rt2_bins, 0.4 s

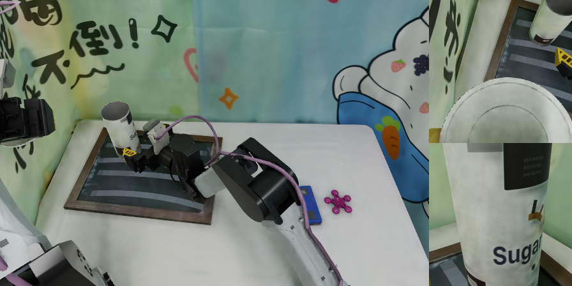R 417 249 97, 53 85 -2, 85 -53 0, 94. L 215 366 353, 57 14 -81, 27 -96 2, 78. Camera -118 -2 726, 65 5 -76, 7 -100 -1

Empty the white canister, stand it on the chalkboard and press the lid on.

0 128 128 127 128 128 128 0 128 128 128 128 128 128 75
